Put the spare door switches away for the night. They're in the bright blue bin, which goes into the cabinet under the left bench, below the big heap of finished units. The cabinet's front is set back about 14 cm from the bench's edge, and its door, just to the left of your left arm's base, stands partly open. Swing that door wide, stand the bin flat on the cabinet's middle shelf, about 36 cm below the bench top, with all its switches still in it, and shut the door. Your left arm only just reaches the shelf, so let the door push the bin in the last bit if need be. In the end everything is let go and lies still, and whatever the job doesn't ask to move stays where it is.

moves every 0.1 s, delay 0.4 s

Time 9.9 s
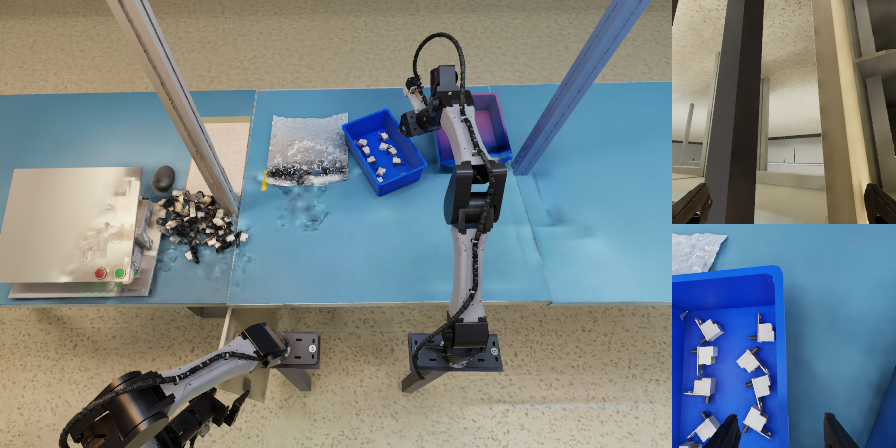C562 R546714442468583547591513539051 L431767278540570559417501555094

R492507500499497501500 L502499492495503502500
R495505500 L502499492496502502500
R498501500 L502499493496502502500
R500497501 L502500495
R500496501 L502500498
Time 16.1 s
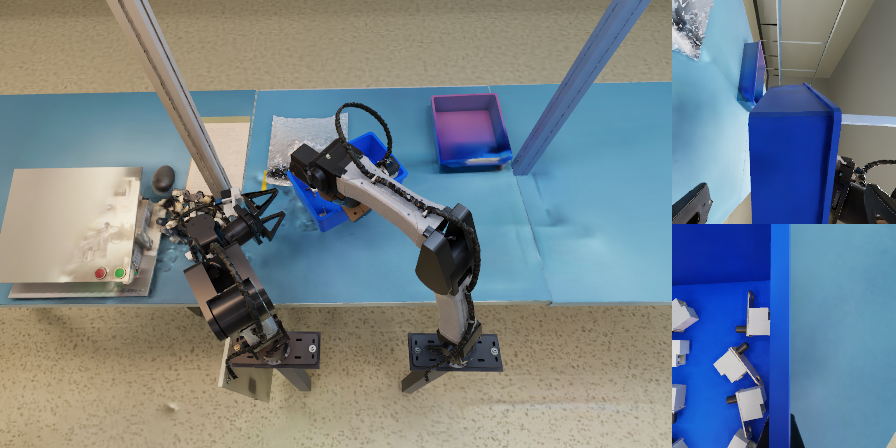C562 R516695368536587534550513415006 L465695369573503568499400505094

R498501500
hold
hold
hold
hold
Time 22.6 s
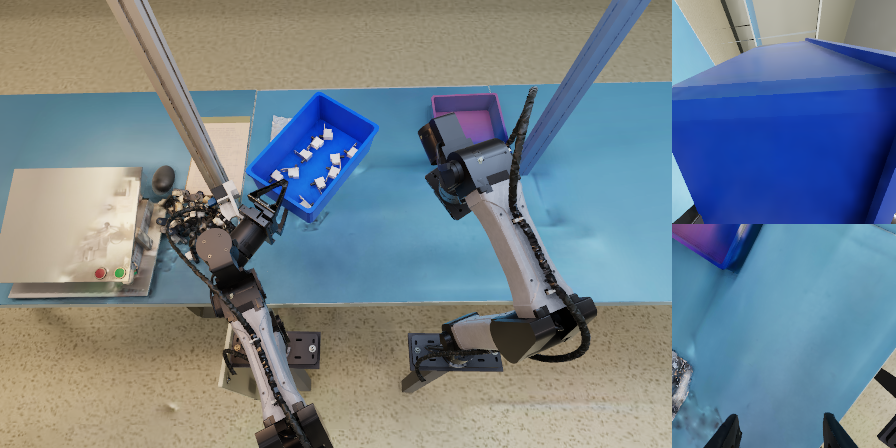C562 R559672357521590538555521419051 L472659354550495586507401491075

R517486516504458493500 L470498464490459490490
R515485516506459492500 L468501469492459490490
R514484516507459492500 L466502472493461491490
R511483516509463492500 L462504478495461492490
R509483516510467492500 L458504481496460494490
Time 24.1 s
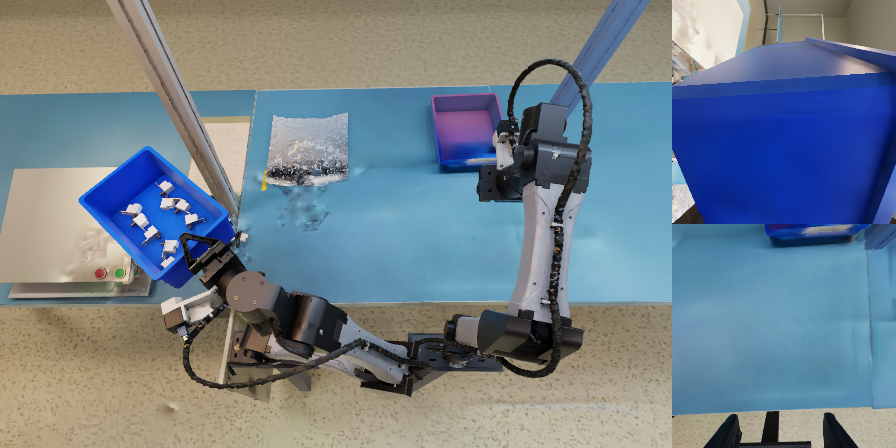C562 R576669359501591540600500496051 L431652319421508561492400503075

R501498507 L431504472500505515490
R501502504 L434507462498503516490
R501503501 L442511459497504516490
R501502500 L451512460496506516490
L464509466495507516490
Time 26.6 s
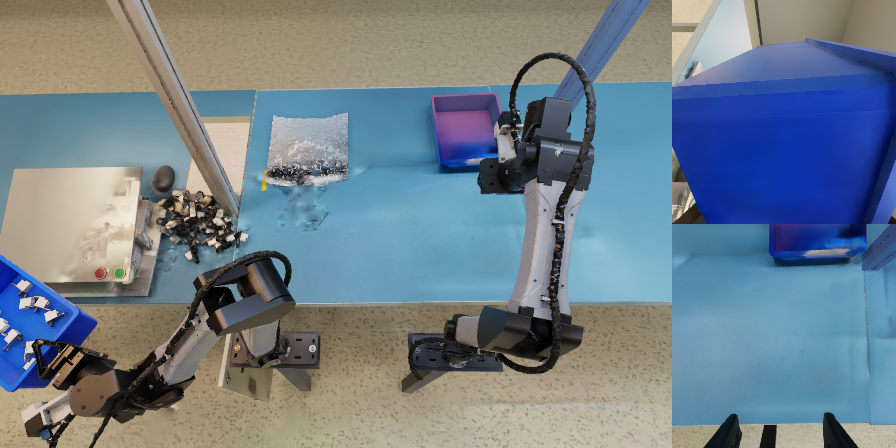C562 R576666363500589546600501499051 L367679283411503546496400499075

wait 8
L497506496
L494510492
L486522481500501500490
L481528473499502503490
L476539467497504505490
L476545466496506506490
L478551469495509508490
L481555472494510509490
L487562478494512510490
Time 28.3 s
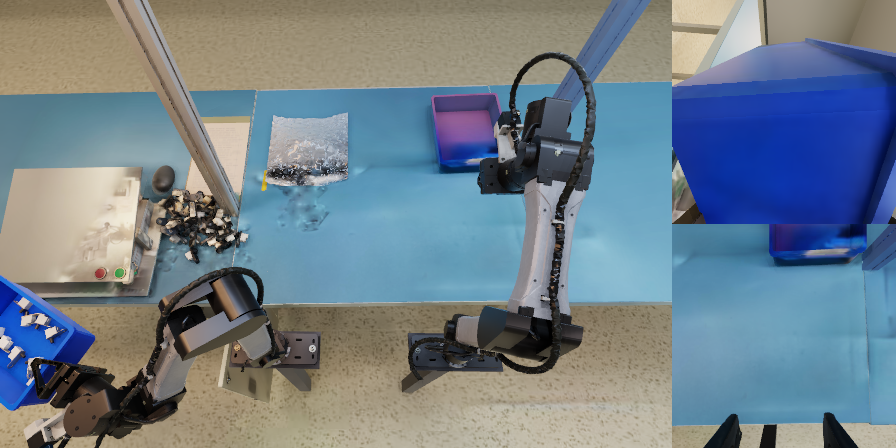C562 R576666363500589546600501499051 L362690275411506545490401495075

L491568483494512509490
L498574493494512507490
L504578500494512504490
L512581512494511502490
L517583520493510500490
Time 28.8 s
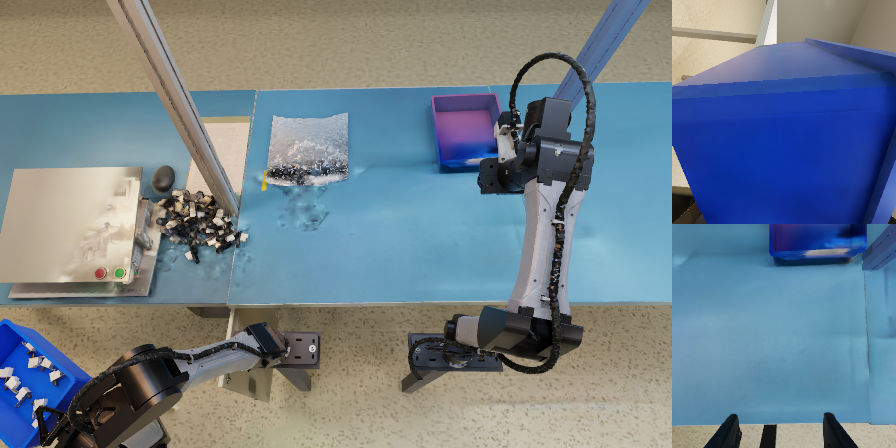C562 R576666363500589546600501499051 L352719259414505550491401494075

L524580529493510498490
L528576535494510496490
L533567541495512495490
L537563545496513495490
L542557551498515494490
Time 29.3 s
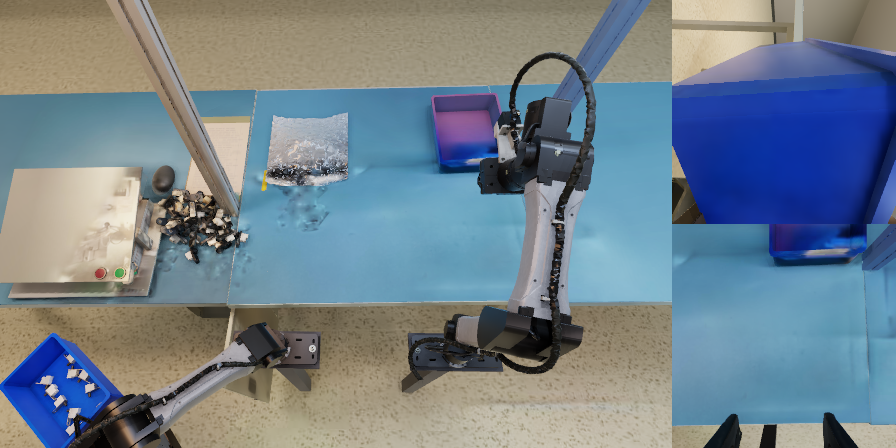C562 R576666363500589546600501499051 L352751257418507557492400501075

L546553554499516494490
L551546558501517494490
L556540561503517495490
L560533566506518495490
L562527569508519495490
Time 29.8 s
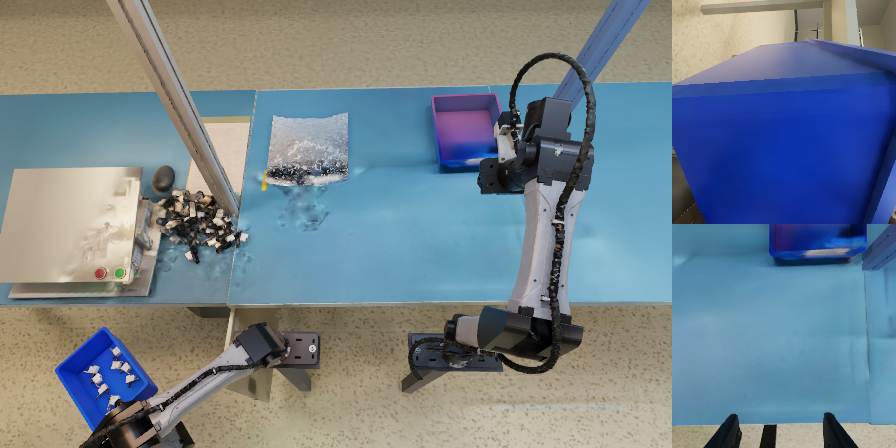C562 R576666363500589546600501499051 L360775266424518563488402514075

L559519567510519496490
L555512564511519496490
L547503553511515495490
L540497544512511494490
L533491532513506493490
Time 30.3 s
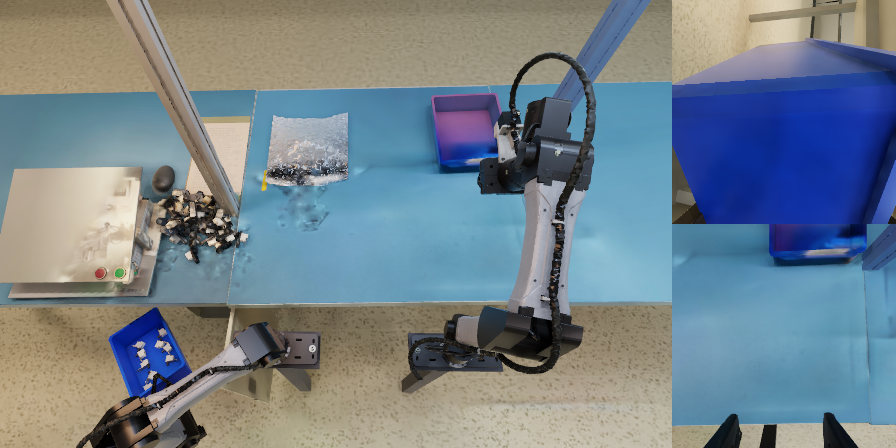C562 R576666363500589546600501499051 L373792284438526574489404524075

L527489524514502492490
L524488520514501491490
L523488519514500491490
L523488518514500491490
L523488518514500490490
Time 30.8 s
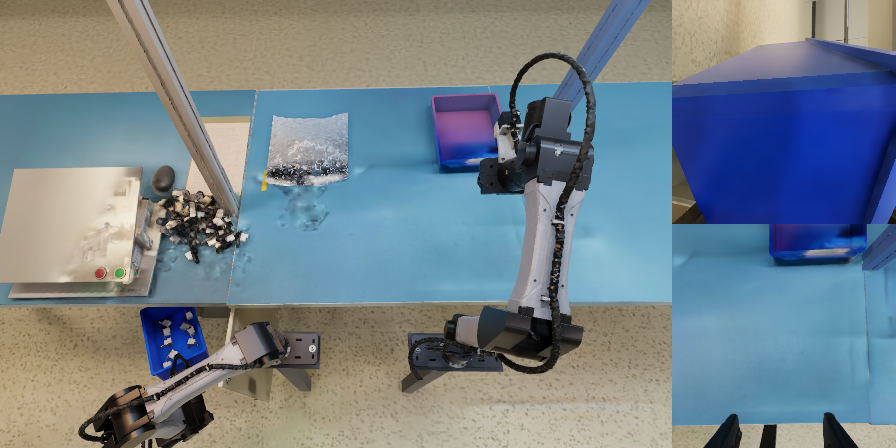C562 R576666363500589546600501499051 L381798296450527582496404529075

L520488517514500491490
L516488514513499492490
L509488510511499495490
L503489504508498497490
L499492501506499499490
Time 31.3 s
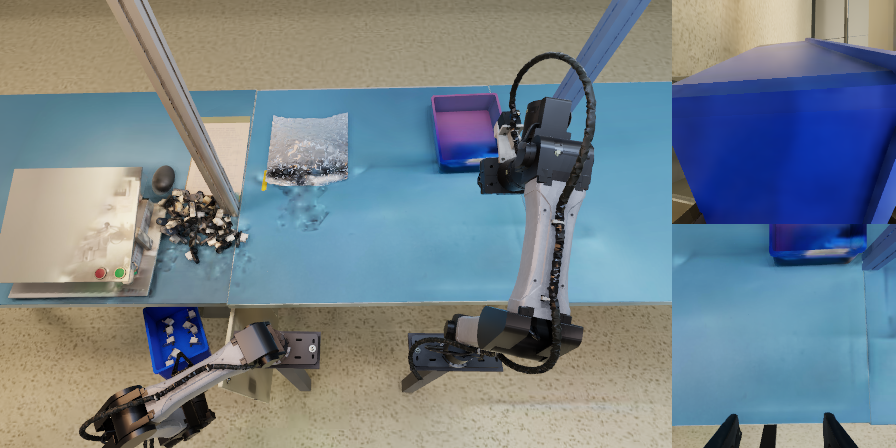C562 R576666363500589546600501499051 L383798297451527583495404528075

L499495500503499499490
L499497499
hold
hold
hold
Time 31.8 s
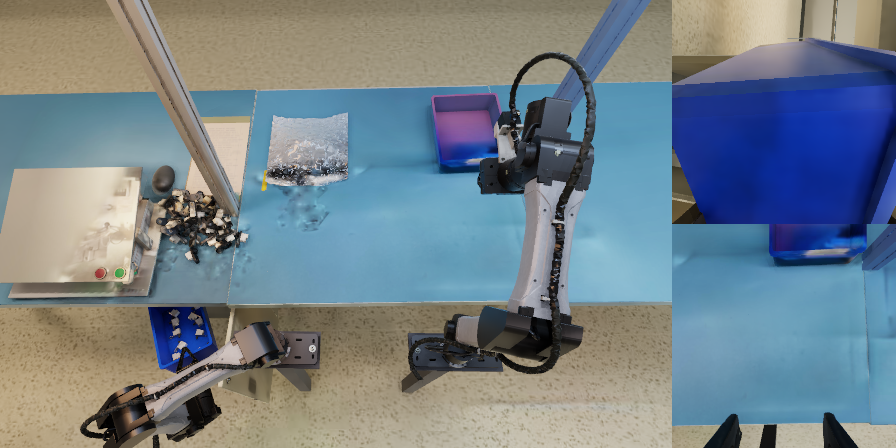C562 R576666363500589546600501499051 L386795301452521585490402518075

hold
hold
hold
L498501499
L498501499
L498501499
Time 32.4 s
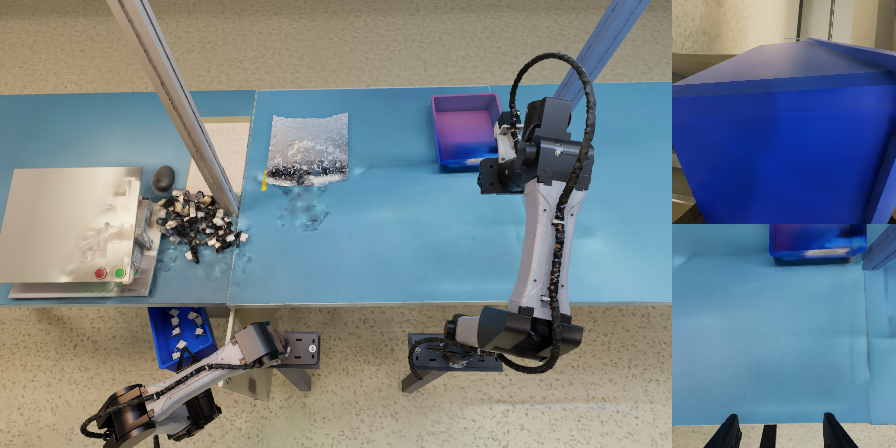C562 R576666363500589546600501499051 L386795301452520586489402517075

L498501499
L499500499
hold
hold
L503502506499503501490
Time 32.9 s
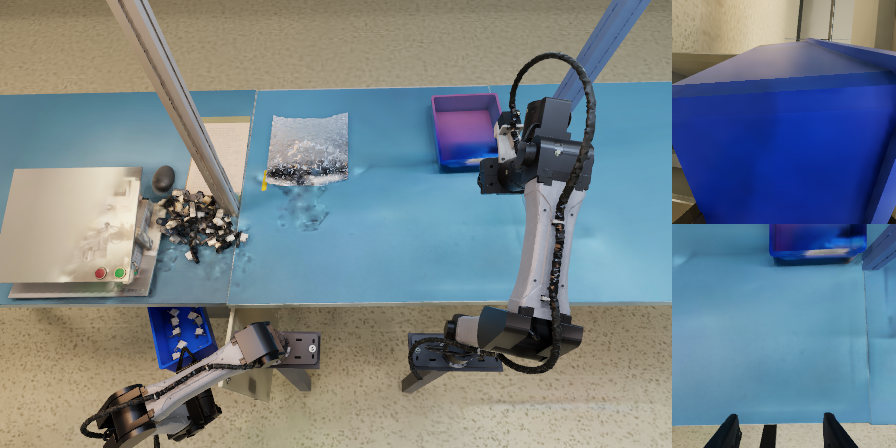C562 R576666363500589546600501499051 L386795301452520585489402517075

L506505512499505501490
L513509527499511500490
L519514539500515499490
L518517547500518498490
L517520548501518497490
L507518543501516497490
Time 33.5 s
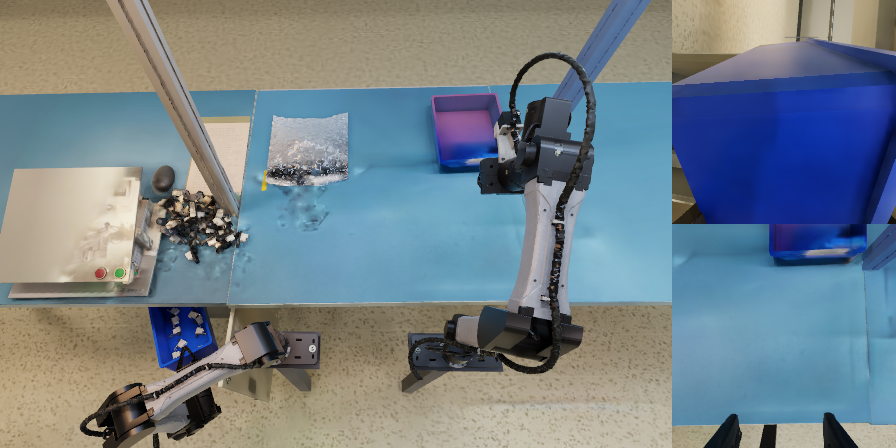C562 R576666363500589546600501499051 L386795303454520586491402518075

L498517537501514498490
L491514532501511498490
L489512530501509498490
L491511530501508497490
L492512531501508497490
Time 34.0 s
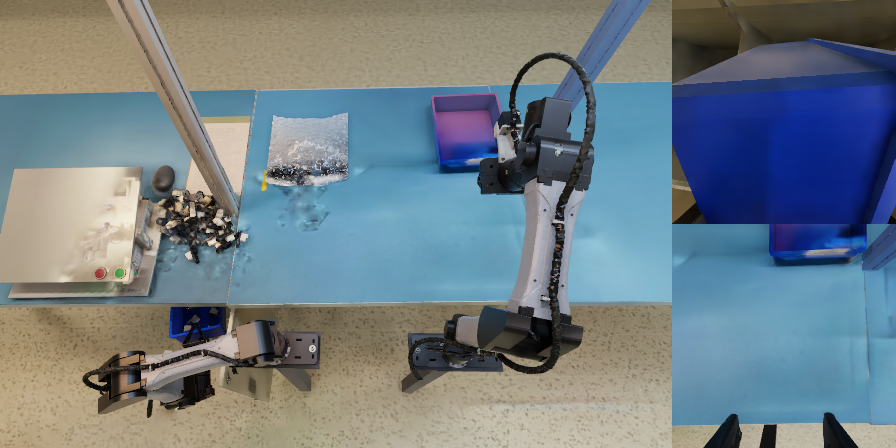C562 R576666363500589546600501499051 L389799321477520595496402520075

L492512531501508496490
L489511531501507497490
L489510530501506498490
L490511529500506499490
L492513528500505499490
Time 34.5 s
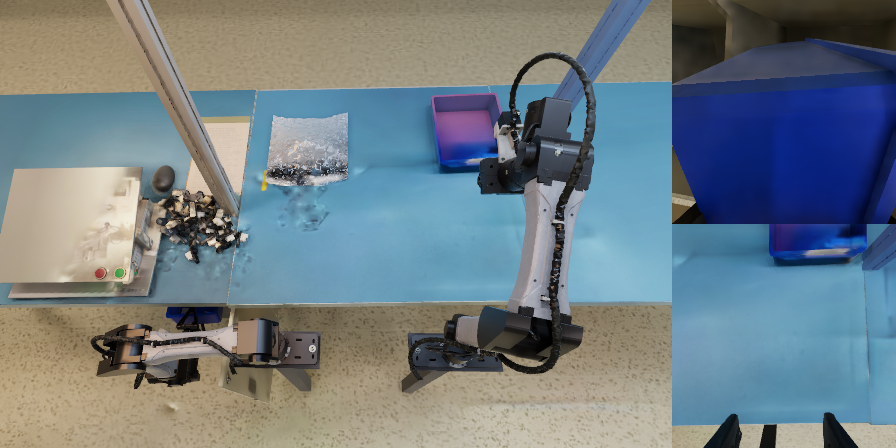C562 R576666363500589546600501498051 L384801334491521597499402521075

L493514528500505499490
L500518524500505500490
L506521520500505500490
L508523513499503501490
L508524507
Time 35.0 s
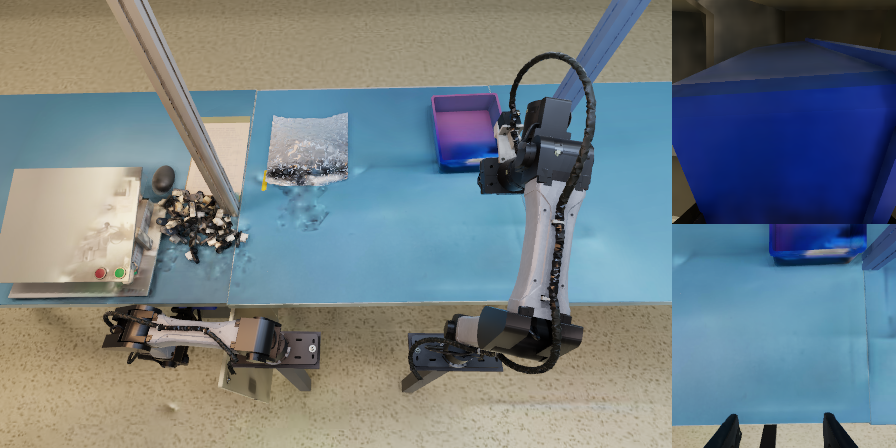C562 R576666363500589546600501499051 L379803346502520598499402520075

L504523503499501502520
L501523502500500503520
L499521501500500504518
L502523501499500503500
L504524500
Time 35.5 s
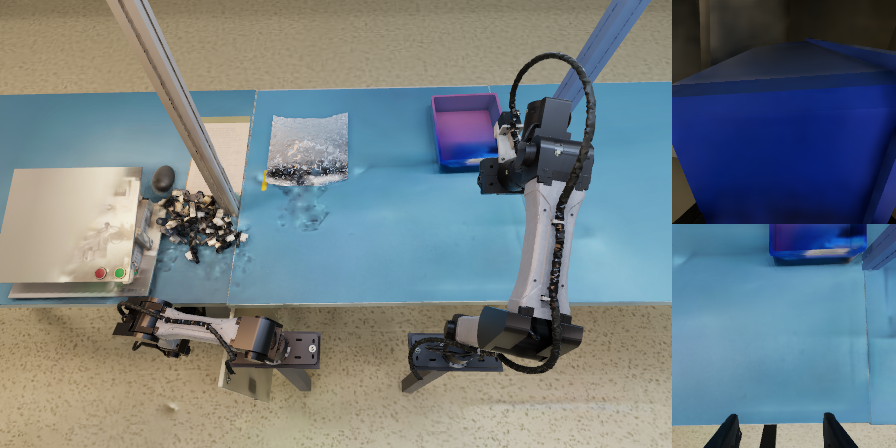C562 R576666363500589546600501498051 L381809353508520598497402520075

L505525500
L506524499
L506523499
L507519499
L506516499
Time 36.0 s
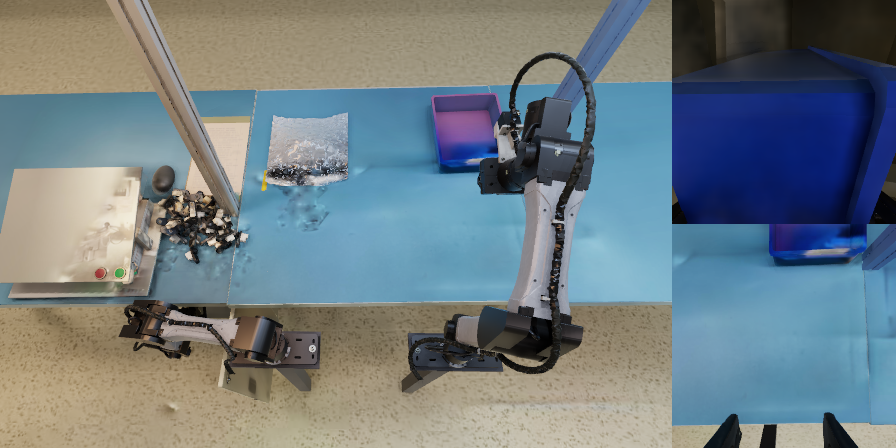C562 R576666363500589546600501498051 L379813353508518598499402518093

L506514499
L506514499
L506514499
L506514499
L506512499
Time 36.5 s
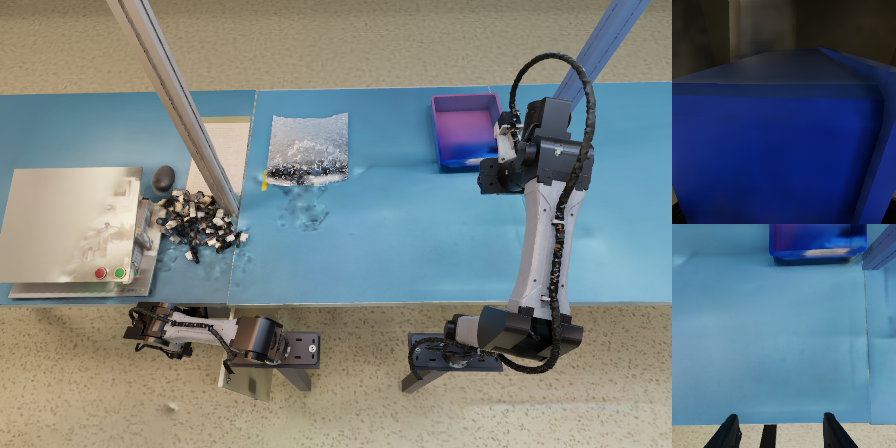C562 R576666363500589546600501498051 L379816353509518598499402518093

L503508500
L499505500
L497503501
L496502500
L497501500
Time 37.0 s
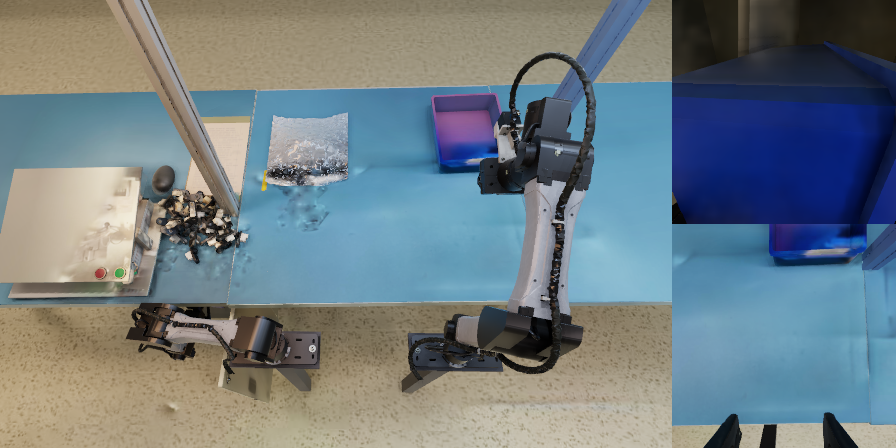C562 R576666363500589546600501498051 L381818353509518598498402518093

L497501500
L498500500
hold
hold
hold
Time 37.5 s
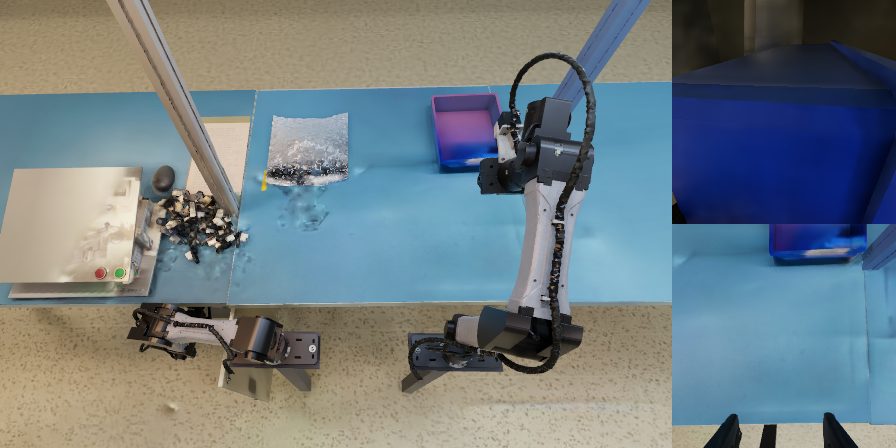C562 R576666363500589546600501498051 L381819353508520598499402520093

hold
L499503499
L498507498
L498507498
L503507497
L509506497499499496500
L510506497499499495500
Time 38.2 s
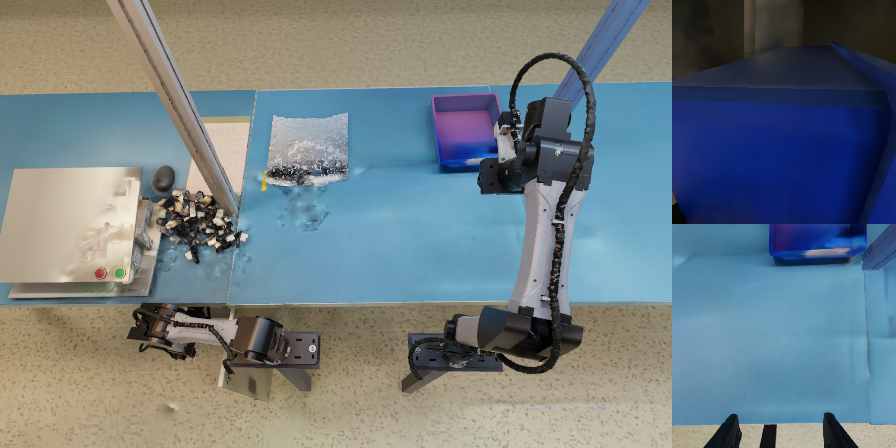C562 R576666363500589546600501498051 L380819353508520598501402520093

L509505497499499496500
L507505497499499496500
L506504498499500497500
L504503498
L502501499
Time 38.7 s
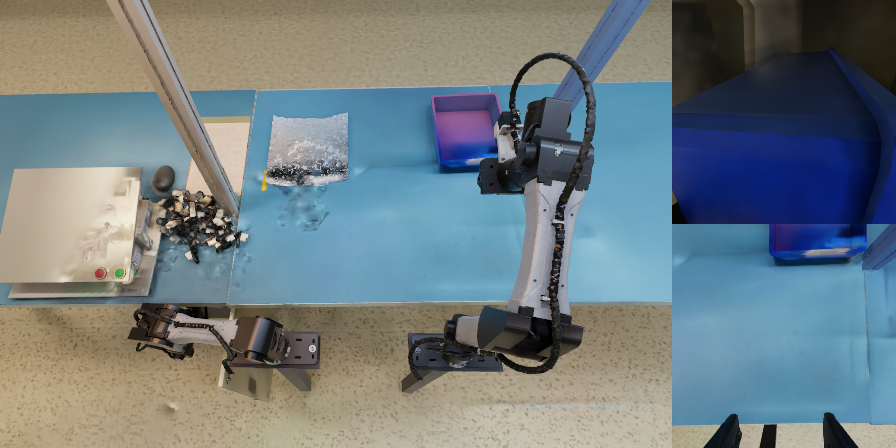C562 R576666363500589546600501498051 L379820354508520598503402519093

hold
hold
hold
hold
hold
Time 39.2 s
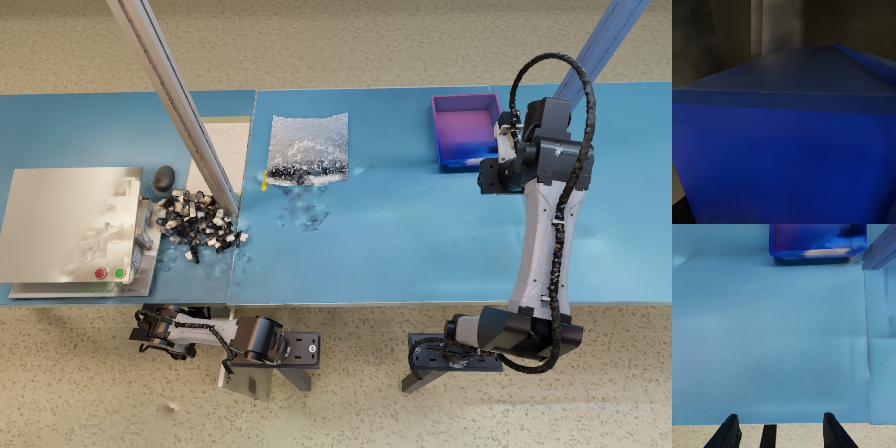C562 R576666363500589546600501498051 L380821353508520598500402520093

hold
hold
L494500494500497500500
L489501488500495500500
L478502471500489500500
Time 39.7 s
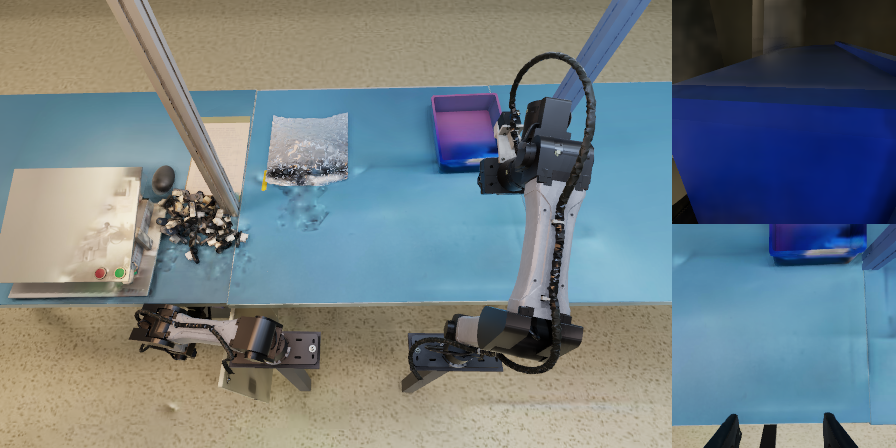C562 R576666363500589546600501498051 L381821353508520598500402520093

L468502458501485500500
L469500451499483500500
L475497452498484500500
L491486452494487500500
L498474451490490501500
L502457442484492504460
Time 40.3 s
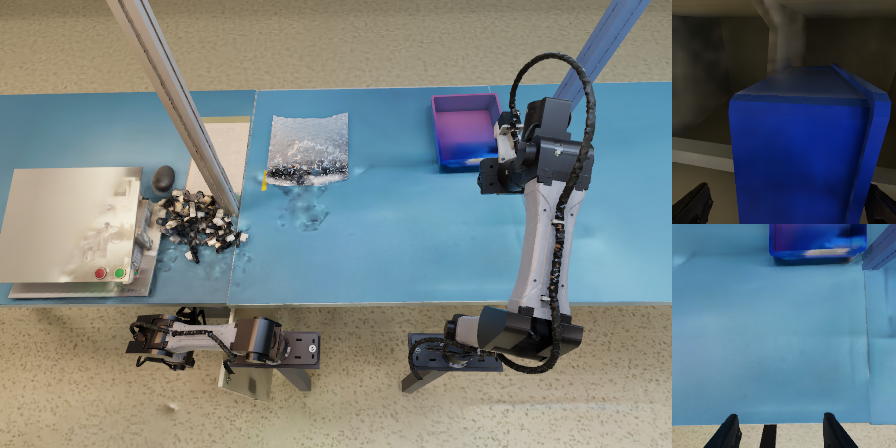C562 R576666363500589546600501498051 L375822343497520598497402520093

L503449434480495507460
L516447430478498506460
L529452431477502503460
L544456434478505499460
L551458436479508497475
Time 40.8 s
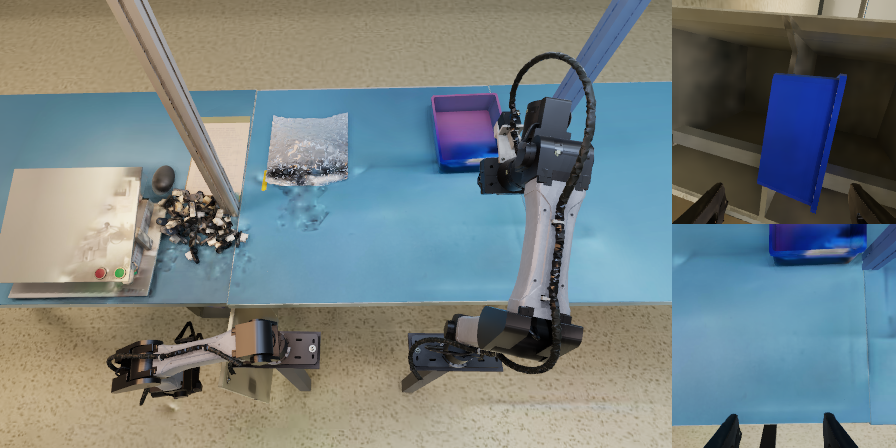C562 R576666363500589546600501498051 L378816322479531593486405528065

L555458437481510496493
L557457437482511496500
L561456440483512496500
L566455443484513495500
L572456453486515494500
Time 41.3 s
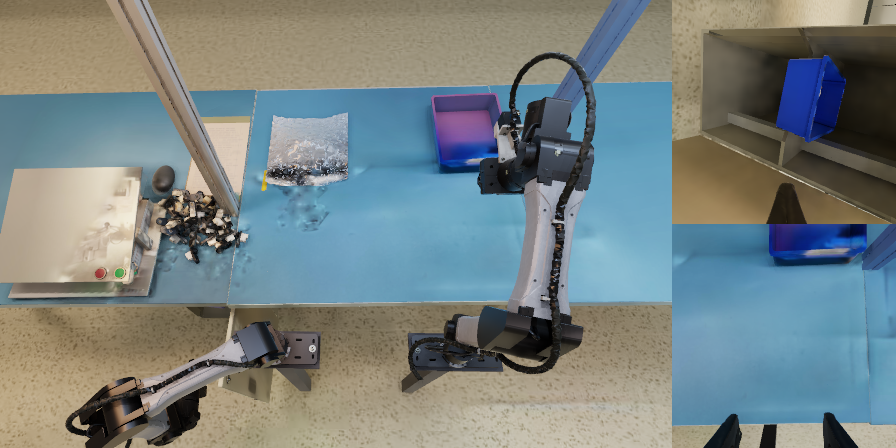C562 R576666363500589546600501498051 L390797293474554580485416552000

L576456462488515494500
L572459482491516494500
L566462498494515495500
L553467517497514496500
L543471529499513497500
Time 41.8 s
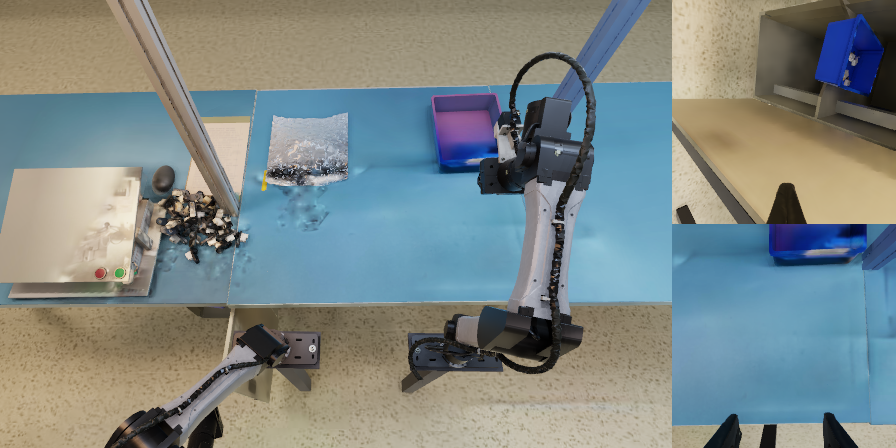C562 R576666363500589546600501498051 L413782269480572566486431571000

L528478527501510498500
L516484520501506499500
L506491507499503499500
L503493502
L500495498
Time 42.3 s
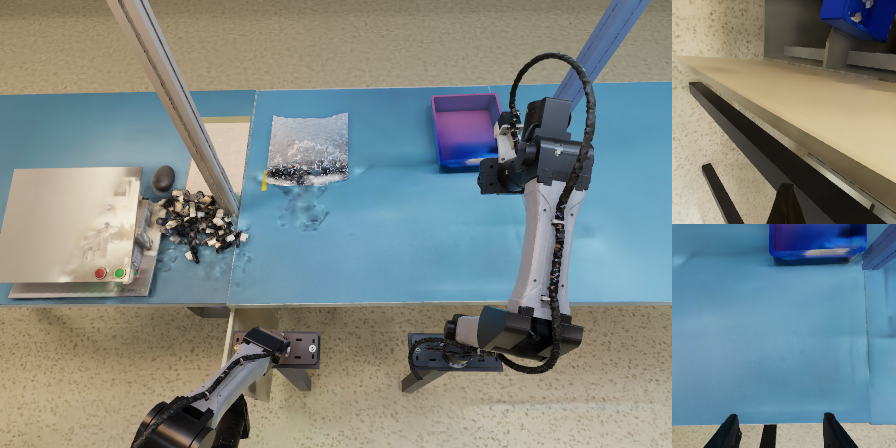C562 R576666363500589546600501498051 L434770272491577563493437577000

L499495497
L500495498
L500495498
L500495499
L501496501
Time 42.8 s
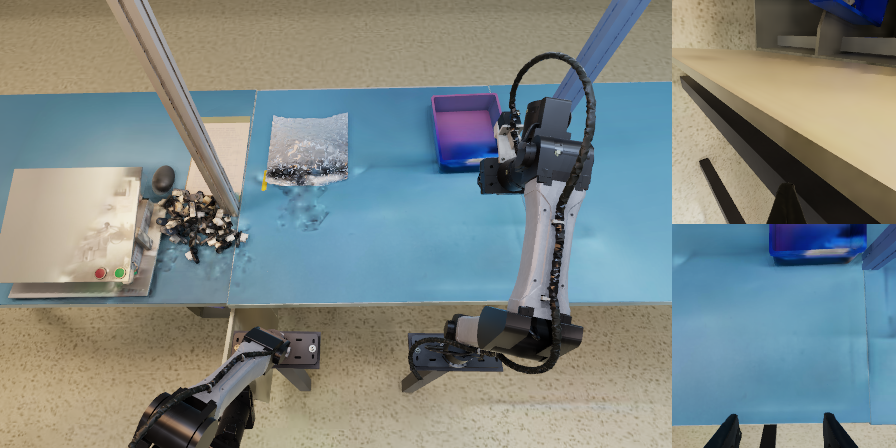C562 R576666363500589546600501498051 L437769276494577563495437577000

L501496503
L501497503
L501498503
L500499502
hold
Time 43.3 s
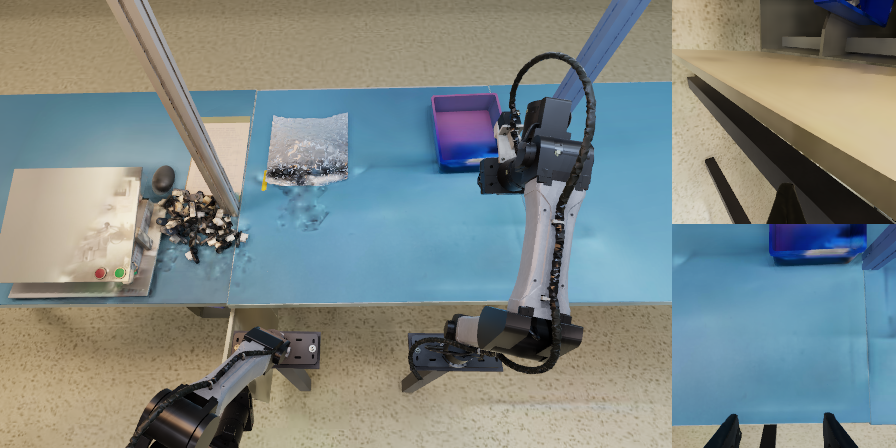C562 R576666363500589546600501498051 L437768275494579561496438579000

hold
hold
hold
L500498507501501501500
L499497514
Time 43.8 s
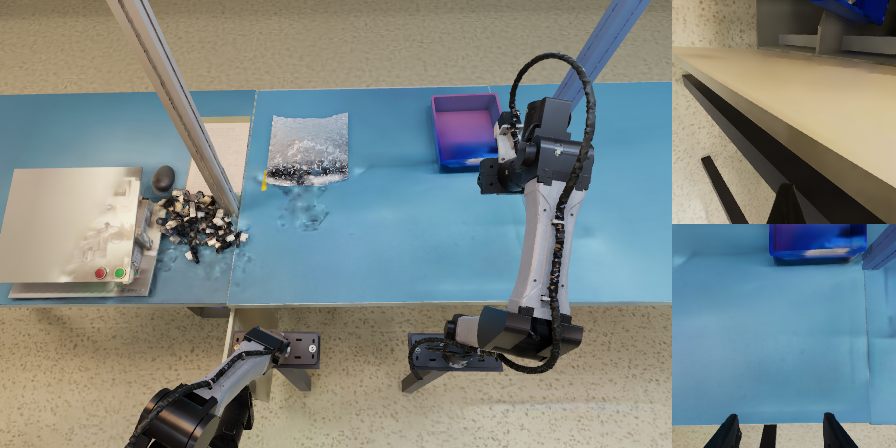C562 R576666363500589546600501498051 L437767275495578563495437578000

L491497519503501501500
L481498519503499501500
L461502512504497502500
L445505506504494503500
L427509508507490503500
L417511516511487503500
L414512528515485502500
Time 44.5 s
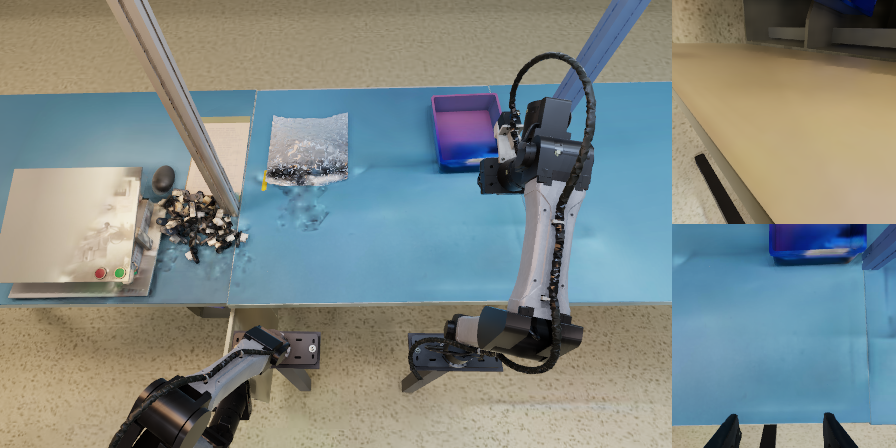C562 R576666363500589546600501498051 L435766282499576565497435576000

L413512536516484501500
L416514544517483501500
L417516550517483502500
L422519556518485503500
L424520560519488504500
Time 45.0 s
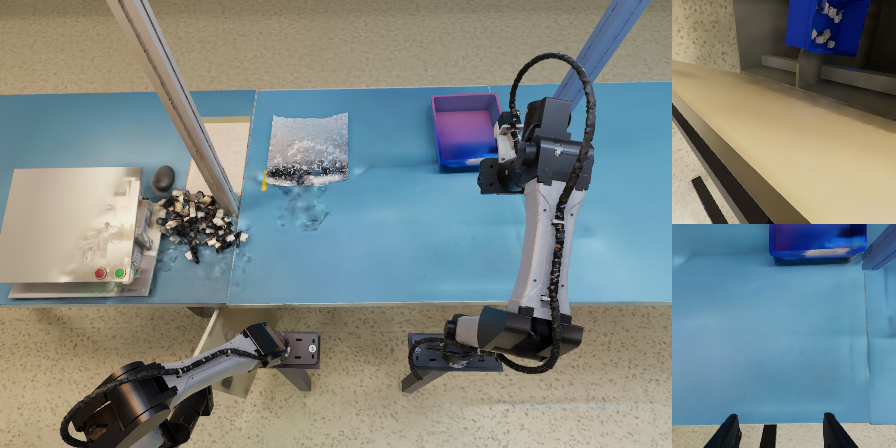C562 R576666363500589546600501498051 L408769285496572570497430572000

L430521566521493505500
L434520570523497506500
L444516570523500506500
L453513569522501506500
L466508560520501505500
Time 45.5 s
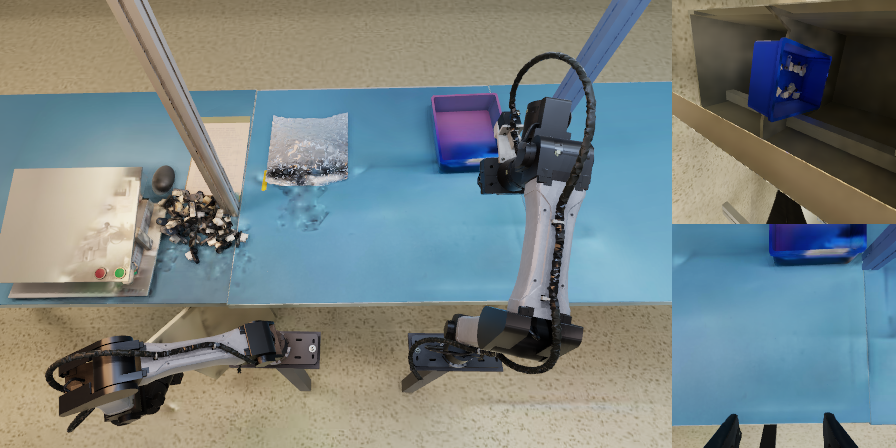C562 R576666363500589546600501498051 L381777306491560580489420559000

L473506553519501504500
L479504544516501505500
L483504537514501505500
L486502532512501506500
L488502529511502506500
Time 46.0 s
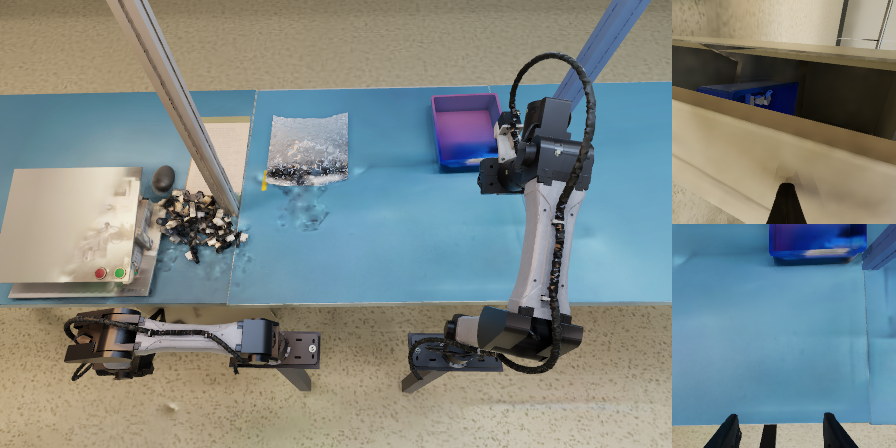C562 R576666363500589546600501498051 L364784332493542590492410542000

L490502527509502507500
L491501526509502507500
L494501524508502507500
L496500523508502507500
L497499519508502508500
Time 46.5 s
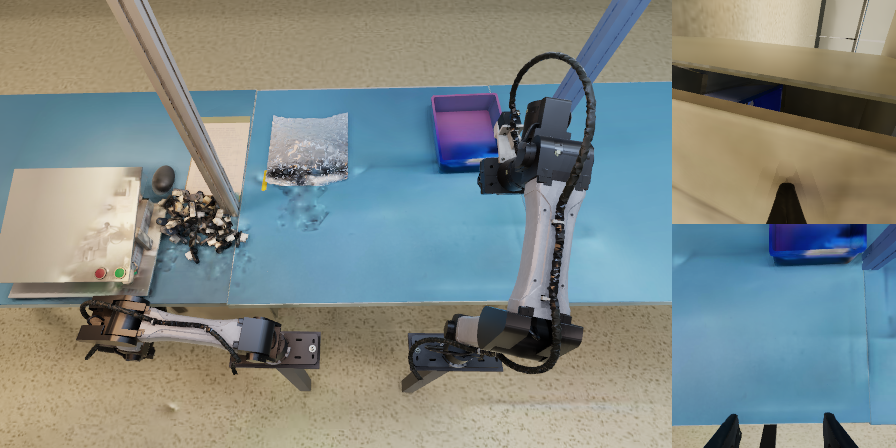C562 R576666363500589546600501498051 L360787345494533594490406532000

L498499516507502508500
L498499511506502508500
L498498511505503509500
L494496506505502510500
L490494501504501511500
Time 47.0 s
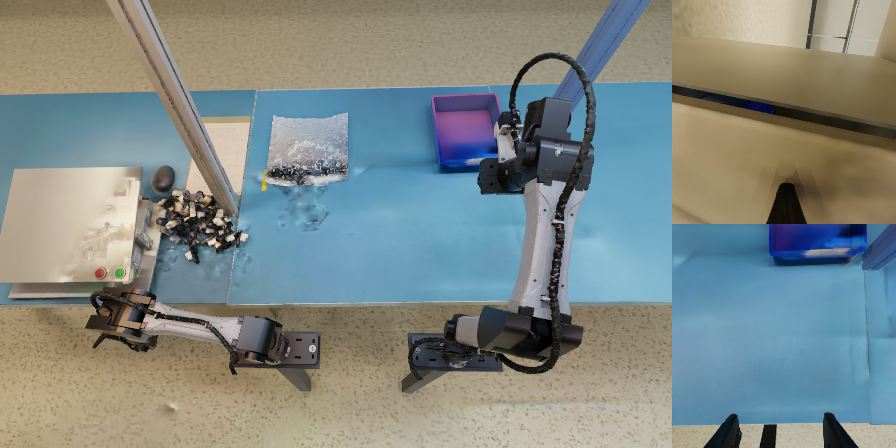C562 R576666363500589546600501498051 L358788353494528596489405528000

L478489487504497513540
L467485472504493515540
L458479456504489516537
L451474445504487517512
L454472445503487517506
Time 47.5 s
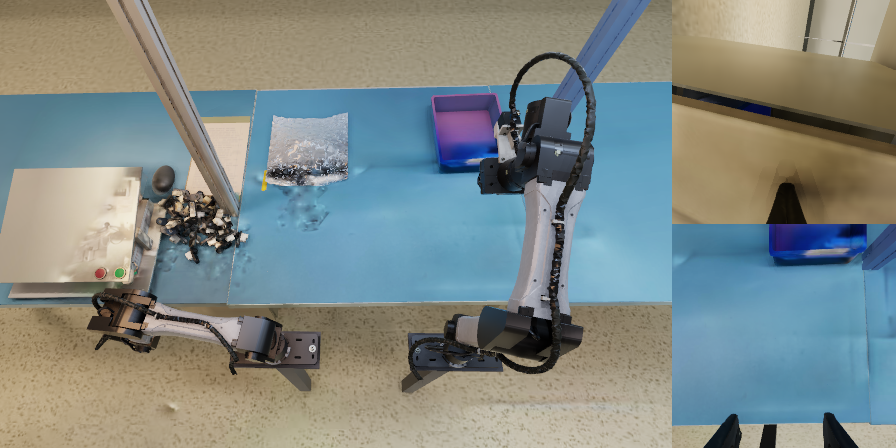C562 R576666363500589546600501498051 L358788352493527596486404526007

L458469453503490517500
L467469469502494517500
L474472480502497516500
L481477490502500514500
L484480494501500514500
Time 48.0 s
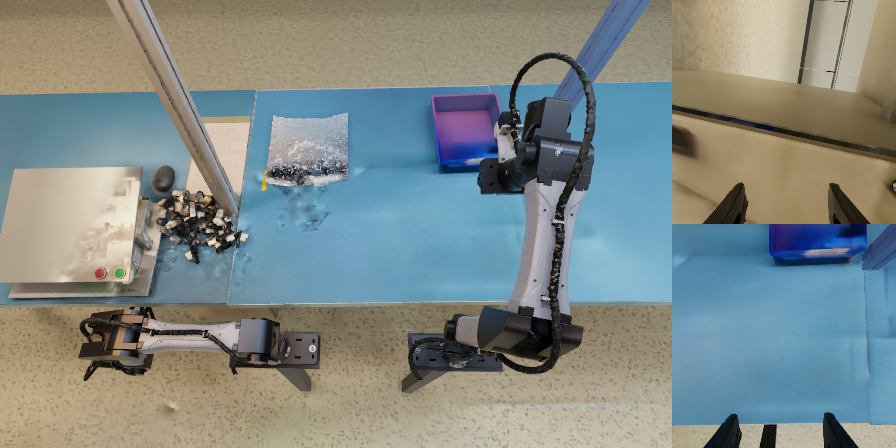C562 R576666363500589546600501498051 L347786334476527593486404524051

L486481495501501513500
L487482495501501513500
L487482495501501513500
L486482495501501513500
L487483495501500512500
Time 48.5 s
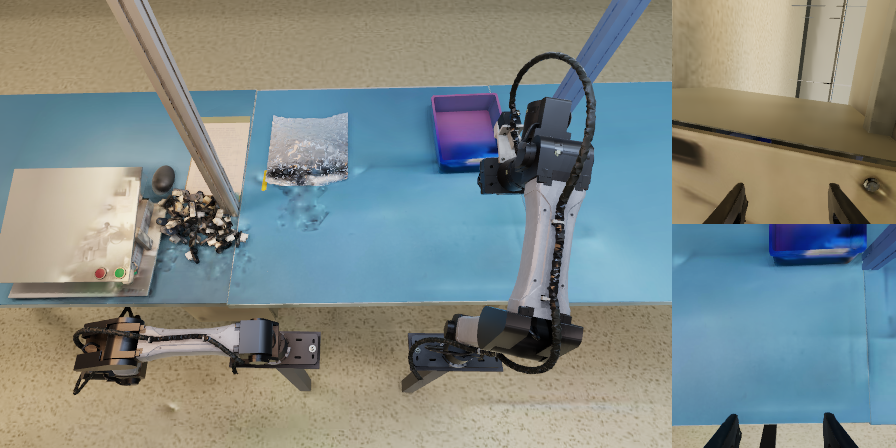C562 R576666363500589546600501498051 L343783329471526592488404523051

L489486497501500511500
L493491499501500508500
L498497500500500504500
hold
L501502500
L501502500
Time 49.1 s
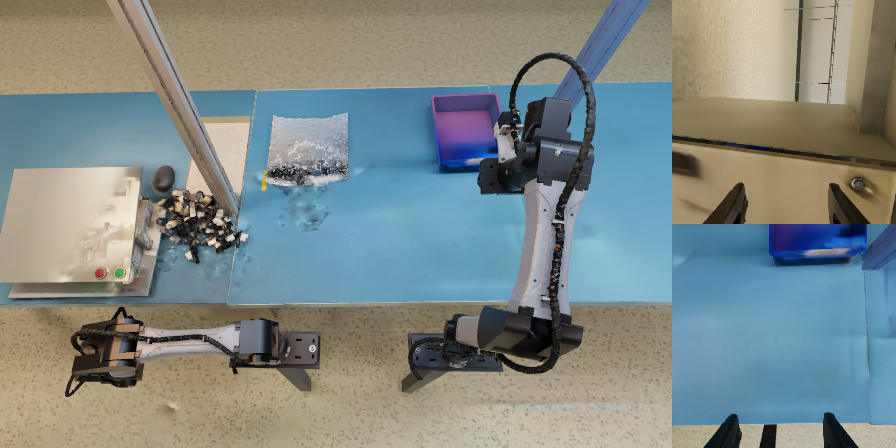C562 R576666363500589546600501498051 L340779327469523592497403523051

L501502500
L501502500
L501502500
L501502500
L501502500
L501502500
L501502500
L501502500
L501502500
L501502500
L501502500
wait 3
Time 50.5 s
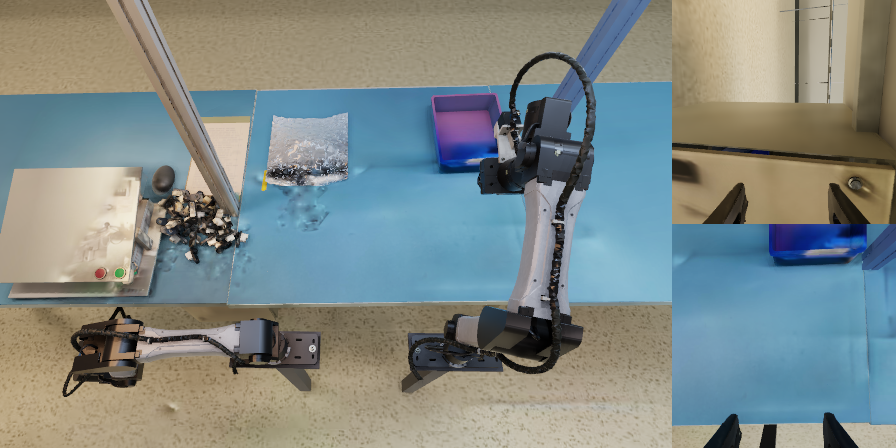C562 R576666363500589546600501498051 L339778327468521592499403522051

hold
hold
hold
hold
hold
